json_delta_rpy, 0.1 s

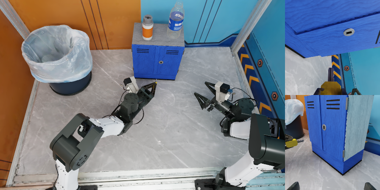R 392 -269 150, 75 67 0, 67 -75 -1, 75. L 431 -54 133, 77 -62 -12, -9 -29 95, 23. Camera 2 18 860, 47 -3 -88, -5 -100 0

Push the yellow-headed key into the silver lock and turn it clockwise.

{"right": {"grip": 0.82}, "left": {"position": {"x": 2.4, "y": -4.2, "z": 2.1}, "rotation": {"roll": -1.3, "pitch": 0.6, "yaw": 0.4}, "grip": 0.00}}
